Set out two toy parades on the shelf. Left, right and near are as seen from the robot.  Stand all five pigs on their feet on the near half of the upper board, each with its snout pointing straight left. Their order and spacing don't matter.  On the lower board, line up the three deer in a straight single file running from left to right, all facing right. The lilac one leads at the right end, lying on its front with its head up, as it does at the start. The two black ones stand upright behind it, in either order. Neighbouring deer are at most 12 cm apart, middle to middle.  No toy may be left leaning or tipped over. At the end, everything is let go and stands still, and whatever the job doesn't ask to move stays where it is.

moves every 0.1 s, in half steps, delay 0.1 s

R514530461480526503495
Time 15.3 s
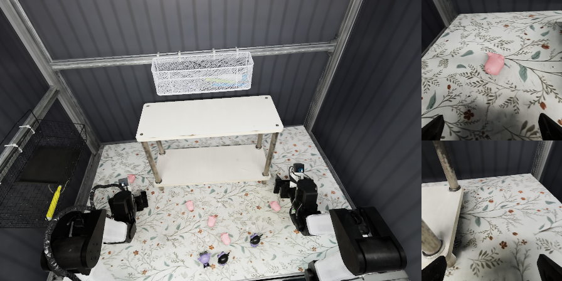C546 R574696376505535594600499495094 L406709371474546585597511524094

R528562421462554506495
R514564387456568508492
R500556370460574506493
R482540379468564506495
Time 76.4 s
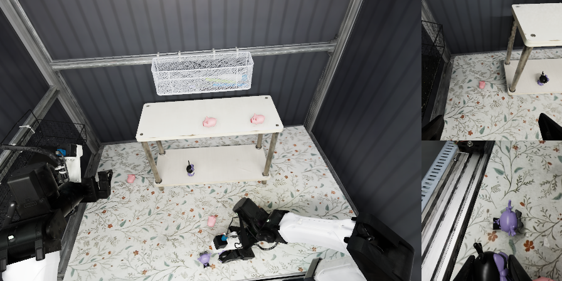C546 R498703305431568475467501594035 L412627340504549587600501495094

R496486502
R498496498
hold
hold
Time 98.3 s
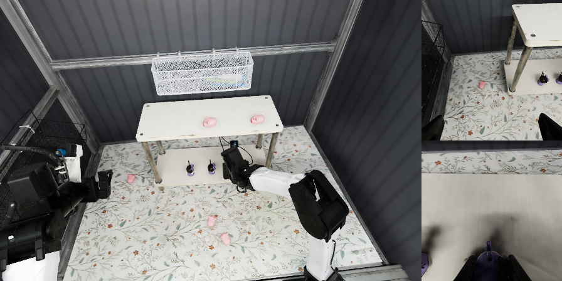C546 R519697394495567574600499508034 L412627340504549587600501496094

R504502498
R506504498
R506506496
R504504496
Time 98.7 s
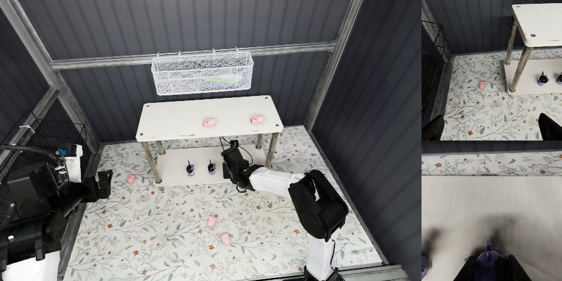C546 R519696394495567574600500507034 L412627340504549587600501496094

R504504496
hold
hold
hold
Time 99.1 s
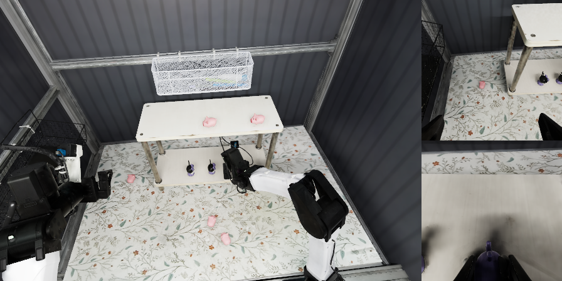C546 R519697394496567574600499507034 L412627340504549587600501496094

hold
hold
R500498500500500500538
R498498500500500500538
R498498500500500500522
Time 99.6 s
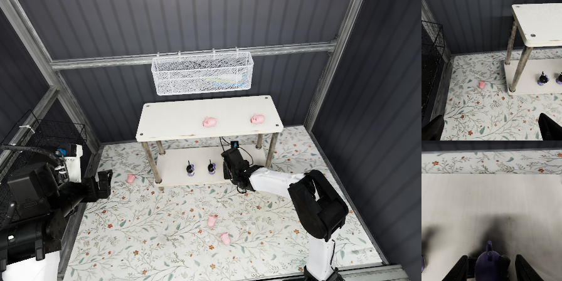C546 R519697394496567574600499507060 L412627340504549587600501496094

hold
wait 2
R502498490498502498500 L532508508506524504495
R509496480496502496500 L563516515512548509495
R512486465494504496500 L589544518510566508492
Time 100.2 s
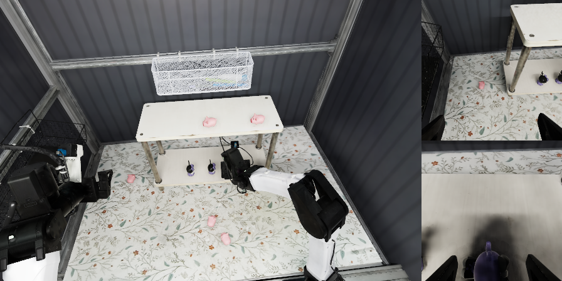C546 R520697394497567574600498506071 L413628340506548587600501492091

R514476453494504496500 L603564517508574508495
R507456438496500498500 L609568513510576508500
R501442432498496500500 L610568511514576509500
R500432422498484502500 L608566511516576509500
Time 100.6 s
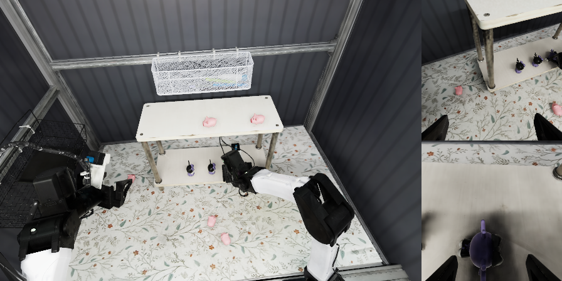C546 R521695388499569572600495507071 L427641343533550580592503461085

R500430414496474502500 L606570511516578509500
R537442406494468502500 L604578511514578507500
R567454401494466502500 L604586509512578505500
R589470408496470502500 L606596505510578504500
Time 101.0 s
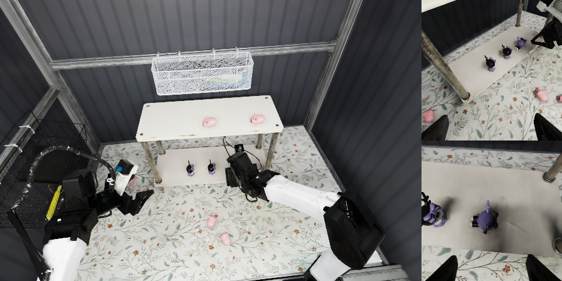C546 R524684376491568572599496516071 L442654345557549565572507431085

R596474425498478504500 L608598501510576502500
R569482445500482504500 L608596495512578501500
R544490458500484504500 L608600493512576499500
R519498471498486504500 L607608487508576498500
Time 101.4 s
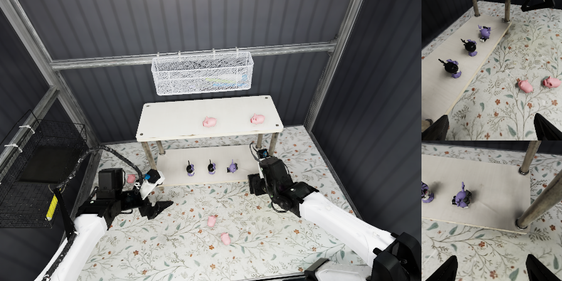C546 R540678366486567573598497522071 L457672347576552540543508410085

R511502479498490504500 L609614481506576496500
R503500484498492504500 L605614477500570496500
R497500488498492502500 L601608479494564494500
R494500490498494502500 L583576484496550492500
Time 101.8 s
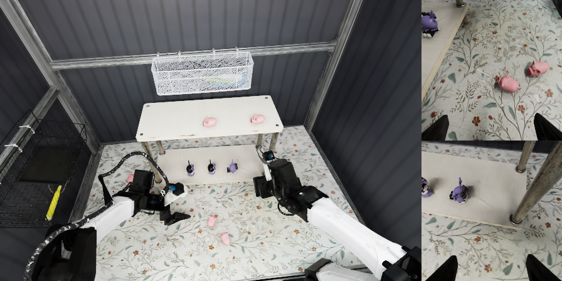C546 R543678364484567573597497524071 L473695346583555509509503400085

R494500492498494504500 L565552485496540490500
R494500494498494504500 L541530478496526490500
R494500494500494504500 L529520473492520492500
R494500494 L519508475492514492500
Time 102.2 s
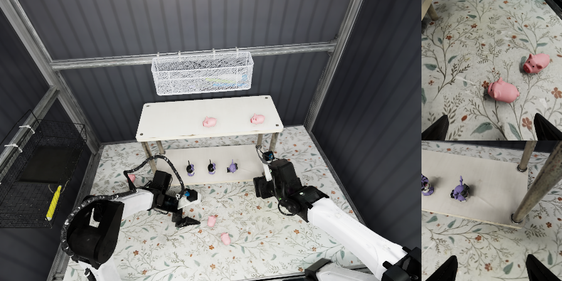C546 R543678363483567572597498525071 L482706345583555494492503400085

R496500494 L513500477490510494500
L511496481490508494500
L511494481490508494500
L509494480490508494500
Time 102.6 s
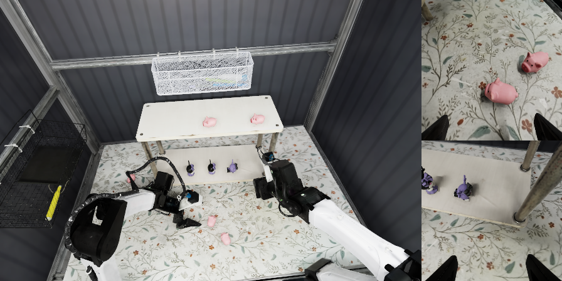C546 R542678362481567572596499527071 L483707345583555493489503401085

L509494480490506494500
L507498480490506494500
L505500484490504496500
L503502488492502498500
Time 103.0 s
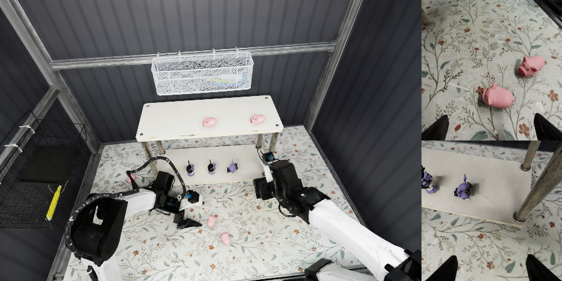C546 R542678362481567572596499527071 L484706343584553490487501401085

L500500494
hold
hold
hold
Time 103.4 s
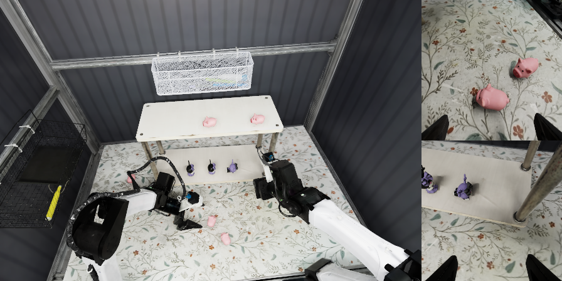C546 R542678362481567572596499527071 L484707342585551487486498401085

hold
L517506515506496498500
L533514528510492498500
L545528520508494498500
L544544508504494500500
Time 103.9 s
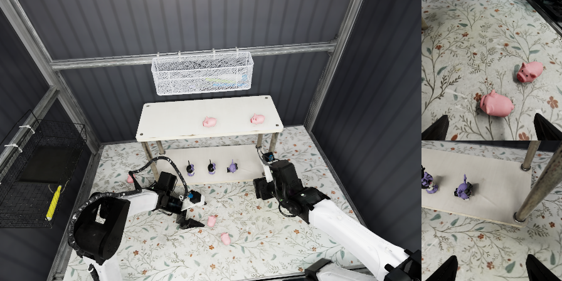C546 R542678362481567572596499527071 L487706343586550489486501401085

L534554500500494504500
L526556493498494508500
L516548497498494508500
L510542498500494508500
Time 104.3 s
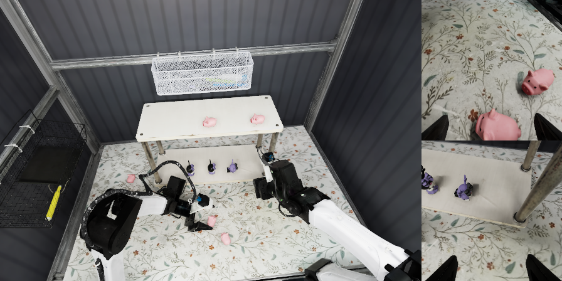C546 R542678362481567572596499527071 L494712342586549486484500401085

L502534500500494508500
L498530500500494508500
L494526500500494508495
L492524500500494508495
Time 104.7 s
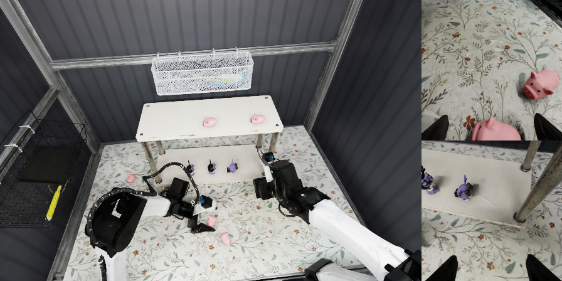C546 R542678362481567572596499527071 L496714341586549486484500401084

L492524500500494508492
L492524500500494508492
L492524500500494508492
L494520500500494506492
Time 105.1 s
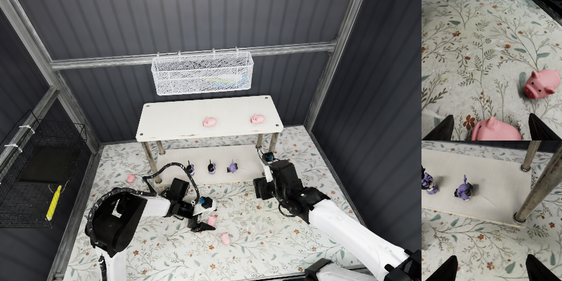C546 R542678362481567572596499527071 L496715341586550486485499401073

L496512502502496504492
L498504504502498502492
L500500504502500500492
L500500502500500500492
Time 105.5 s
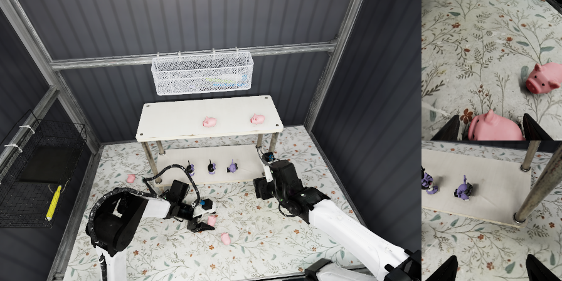C546 R542678362481567572596499527071 L495717341585552488487499401061

L500498500500500500492
L500498500500500500492
L500498500500500500492
L500498500500500500492
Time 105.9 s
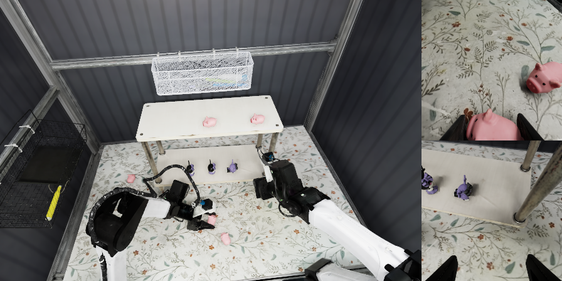C546 R542678362481567572596499527071 L495717341585552488487499401049

L500498500500500500492
L500498500500500500492
L500498500500500500492
L500498500500500500495
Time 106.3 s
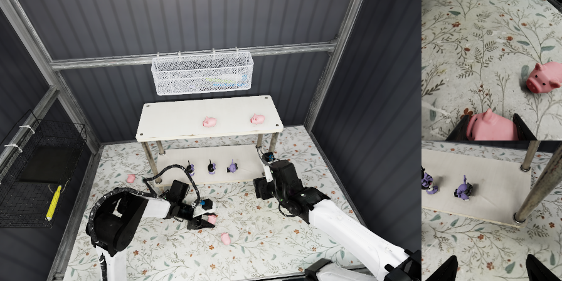C546 R542678362481567572596499527071 L495717341585552488487499401043

L500498500500500500495
L498486494496500502506
L495476488492500504500
L496456492494500502500
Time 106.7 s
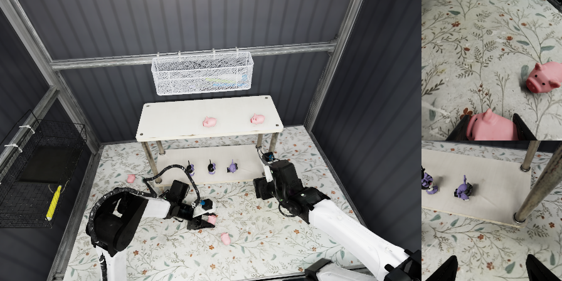C546 R542678362481567572596499527071 L495717341584552488487498401043

L500438498
L504428508504500498500
L507430514508500496500
L506444510508500496500
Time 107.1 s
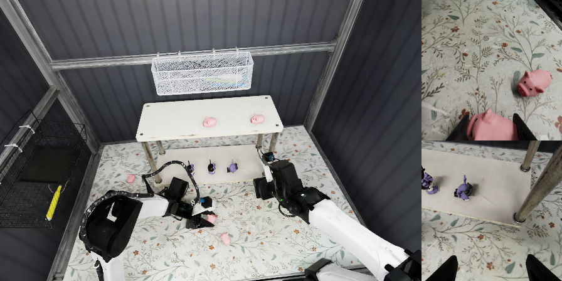C546 R542678362481567572596499527071 L494711340584553487487496401043

L504458506506500496500
L504466506
L504468508506500496500
L504470508506500496500
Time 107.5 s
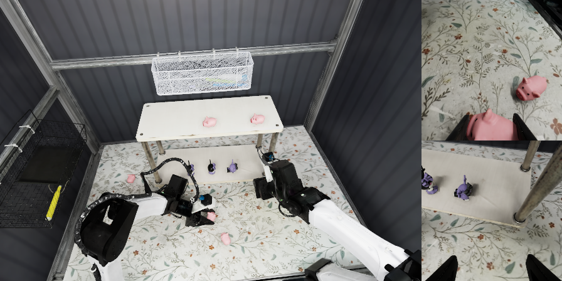C546 R542678362481567572596499527071 L494708340584553487487496401043

L506470510506500496500
L506470510506500496500
L506470510506500496500
L506470510506500496500
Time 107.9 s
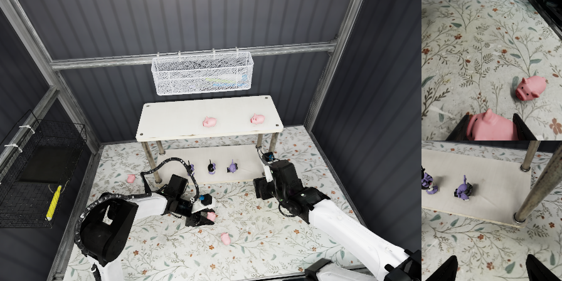C546 R542678362481567572596499527071 L494708340584553487487496401043

L504474508506500496500
L502484504
L500496500
hold
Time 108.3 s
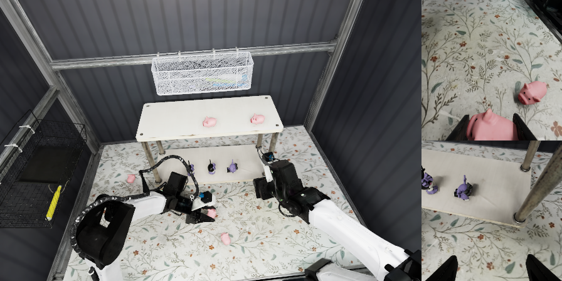C546 R542678362481567572596499527071 L495704341585552489487500401043

hold
L494498508494488506500
L487494517487474511500
L477474525485462515500
L469456527487454515500
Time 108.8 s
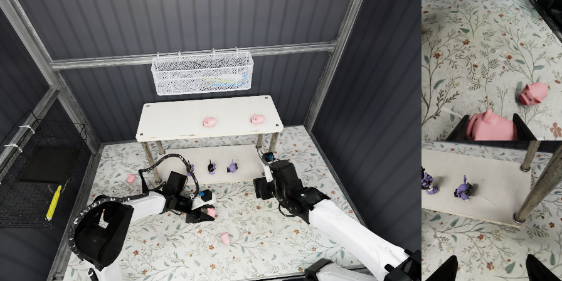C546 R542678362481567572596499527071 L495703343584554492493496400043

L461444526489448515500
L455442524489444515500
L451450522489440517500
L449454524487438517500
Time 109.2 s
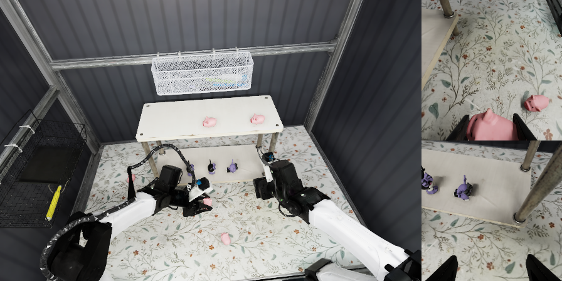C546 R542678362481567572596499527071 L491689347582557511516496401043

L447456523489438517500
L447452525491438516500
L449440530495438514500
L450426534501438512500
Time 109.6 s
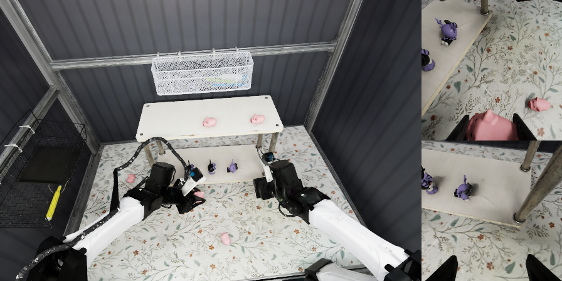C546 R542678362481567572596499527071 L484680349572563530543495410043

L450420536504438510500
L448420534506438510500
L446418533506438508500
L444414533506438508500
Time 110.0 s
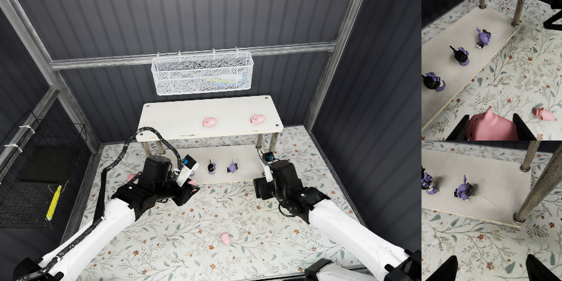C546 R542678362481567572596499527071 L478666352558565549565499424043

L442406533508438506500
L442400535510438504500
L440404535510438502500
L440410537508438502500
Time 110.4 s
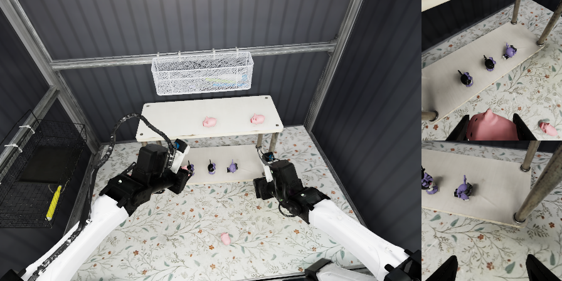C546 R542678362481567572596499527071 L472649356542563565583502444043

L440420543508438502500
L442430549506440504500
L439434555506440504500
L437430559508440502500
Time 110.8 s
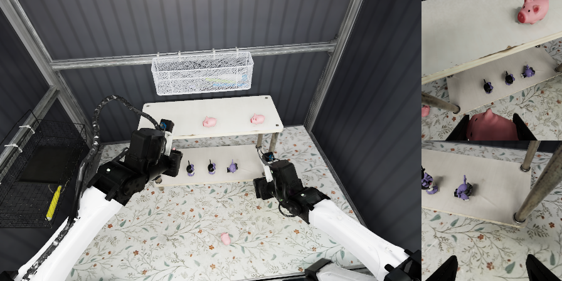C546 R542678362481567572596499527071 L465633361525558577594503467043

L433434565510440500500
L427440571510438500500
L426462579508436500500
L428480587506436500500
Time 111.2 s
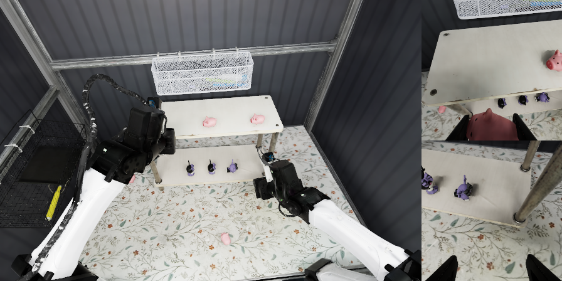C546 R542678362481567572596499527071 L459619370506553585600501492043

L447504564502452502500
L455518568502458502500
L460522574504460500500
L466514574508464500500
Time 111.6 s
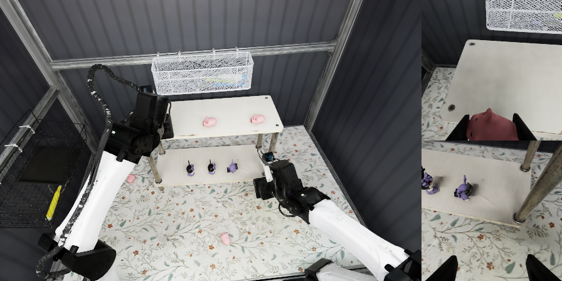C546 R542678362481567572596499527071 L453617379490552585599500513042

L468530575504468502500
L473542565500474506500
L473540561500476506500
L473538555502478506500
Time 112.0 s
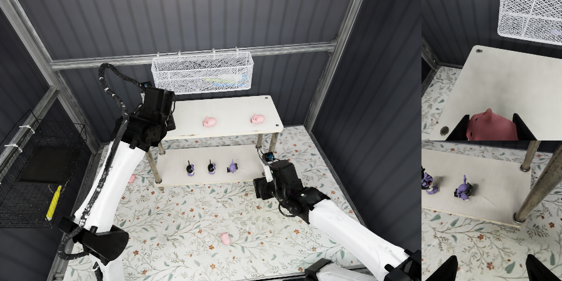C546 R542678362481567572596499527071 L450621389480552583597499524042

L478532547502482506500
L478522539504484506500
L480520535504486504500
L480518533504488504500
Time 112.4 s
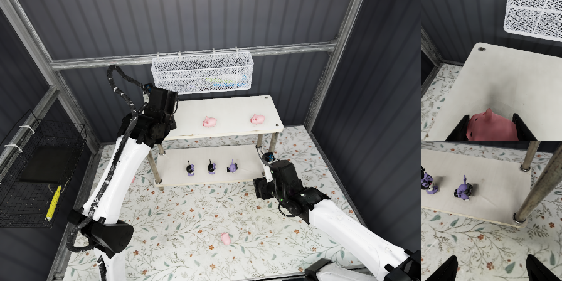C546 R542678362481567572596499527071 L449626393476554581596501528042

L478518533504488504500
L480522533504488506500
L482526535502488506500
L482532535500490506500
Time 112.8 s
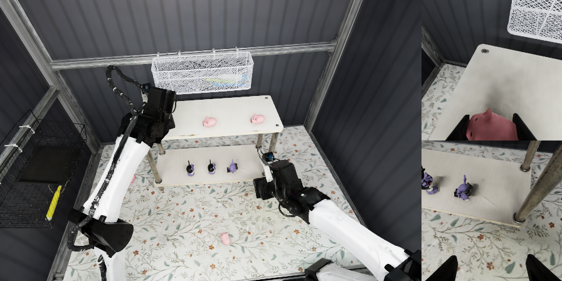C546 R542678362481567572596499527071 L447626394475553581596500530042

L482532531500490508500
L485526527502490506500
L489520525502492506500
L489516521502492506500
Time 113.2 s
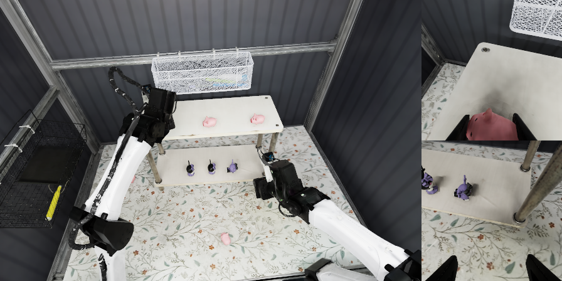C546 R542678362481567572596499527071 L446629395474554580595501530042

L489514521504492506500
L489512521504492506500
L489514519502492506500
L491512514500494504500
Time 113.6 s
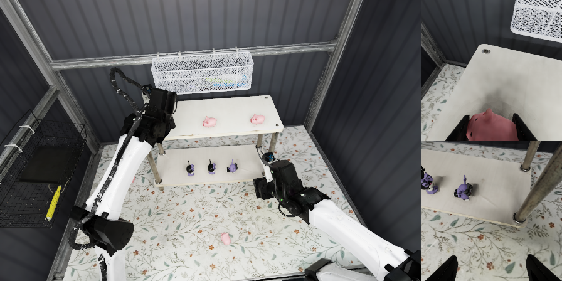C546 R542678362481567572596499527071 L446629396472553580595501532042

L494508508
hold
L498496498
L500496498
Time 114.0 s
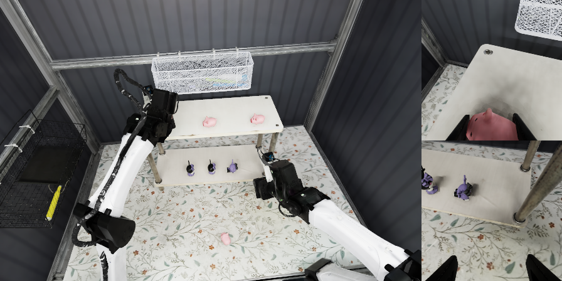C546 R542678362481567572596499527071 L445631398470553579594503534042

hold
hold
hold
hold
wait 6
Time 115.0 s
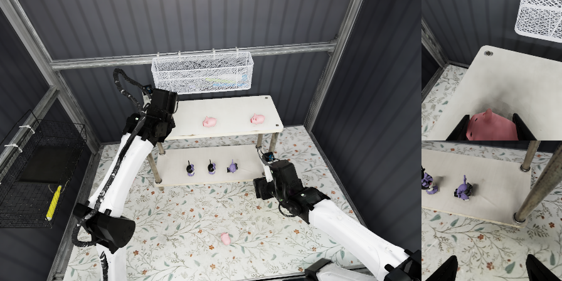C546 R542678362481567572596499527071 L445630398470552580594502534042

hold
L500502498500500500539
L500502500500500500539
L500502500500500500523
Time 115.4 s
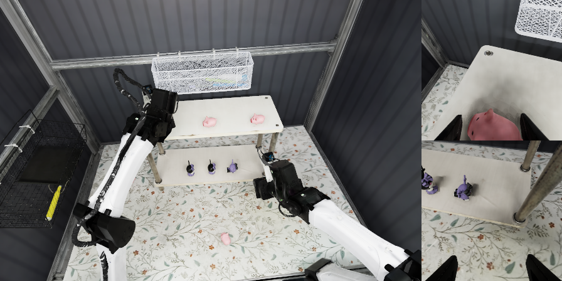C546 R542678362481567572596499527071 L445630398470552580594503534069

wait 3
L499502488496498502500
L497502476494496504500
L500496458492496504500
L501486444492494504500
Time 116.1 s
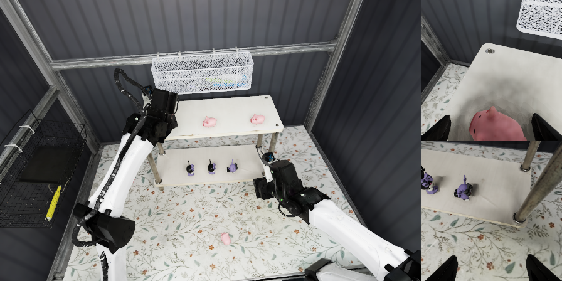C546 R542678362481567572596499527071 L444631397469554578594504535080

L515468433496498502500
L526456423498502500500
L560432421508516492500
L588408420519528483500
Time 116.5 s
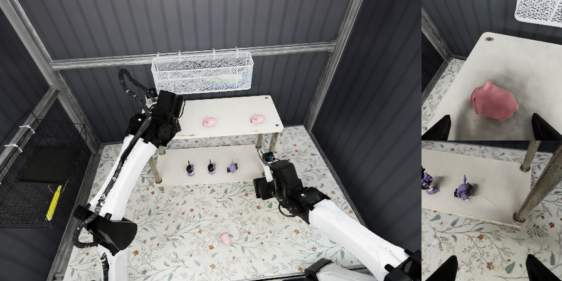C546 R542678362481567572596499527071 L449630391469556577594506534080

L608432411517544483500
L617464404513556485500
L610522411506562490505
L610556429504564492505
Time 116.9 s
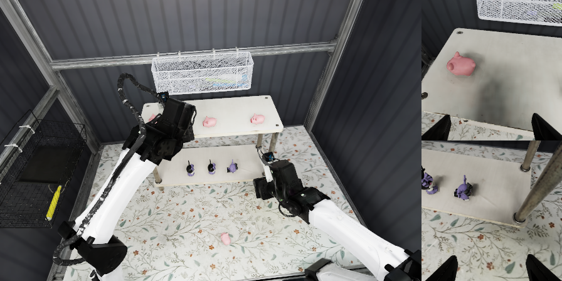C546 R542678362481567572596499527071 L464624376489554584599500513081

L607584441504566494500
L607594441506568492500
L603590433512572491500
L602578427517574485500
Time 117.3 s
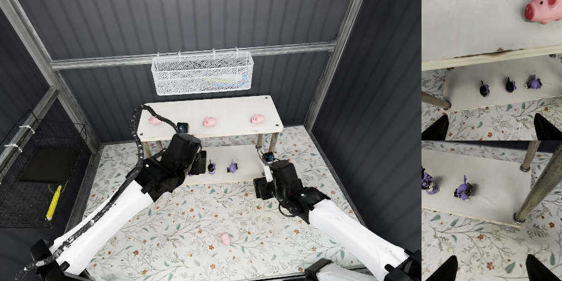C546 R542678362481567572596499527071 L477645363513559579598502482085

L598566427523576481500
L596564425525576479500
L592562422527578477500
L592556418531578475500
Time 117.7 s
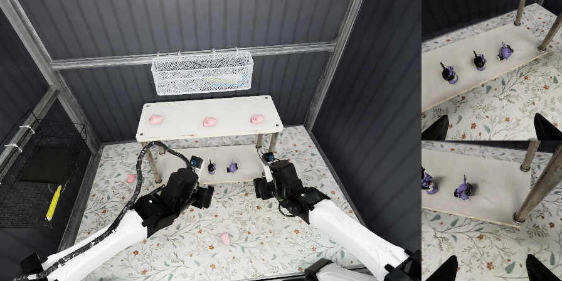C546 R542678362481567572596499527071 L486666350540558571587500451085

L588548418533578474500
L586540414537578472500
L570562413527572477500
L554586413519566485500
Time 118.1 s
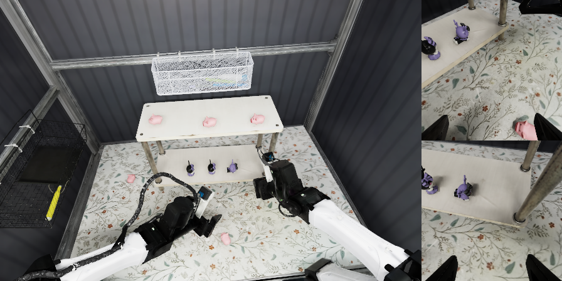C546 R542678362481567572596499527071 L493685336564552557566500425085

L538588424510552494500
L525580433504542498500
L520544451504530496500
L516528463502522494500
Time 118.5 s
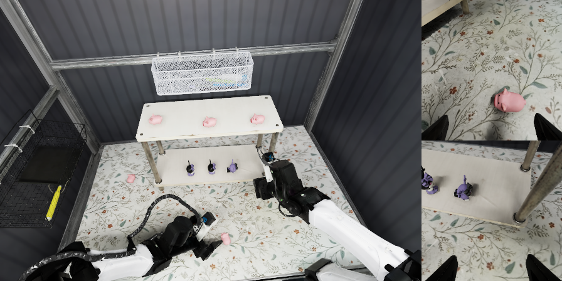C546 R542678362481567572596499527071 L495704325573555541548501412085

L515508475504516494500
L515498483504514494500
L517490487504512492500
L515492489502510494500
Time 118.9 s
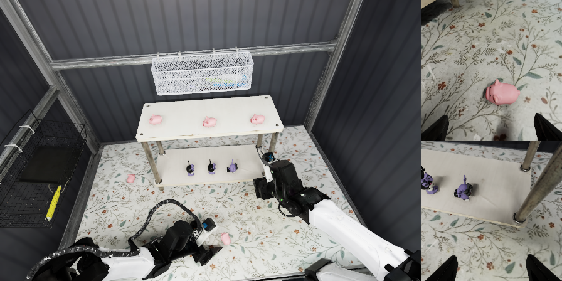C546 R542678362481567572596499527071 L495708323574555538545501411085

L513494489502510494500
L511496488500510496500
L511498488500508496500
L506498490500506498500
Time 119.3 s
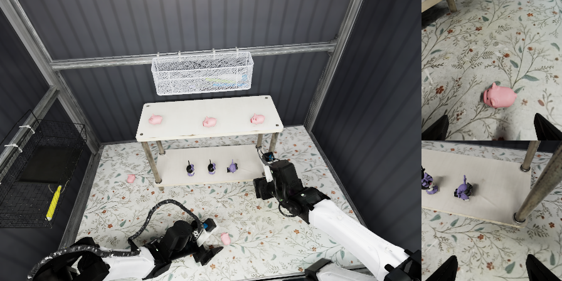C546 R542678362481567572596499527071 L496707322576554536542501409085

L504500494
hold
hold
hold
